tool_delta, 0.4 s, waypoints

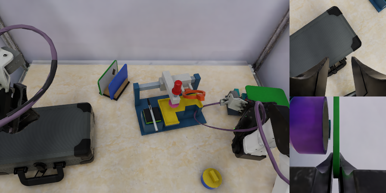R 488 615 439, 63 2 77, 0 -100 2, 4. L -265 398 257, 31 64 70, 91 1 -41, 38. Camera 719, 1 79 61, 100 -2 0

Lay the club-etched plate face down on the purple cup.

R498498503497501500496 L500500500500500500501
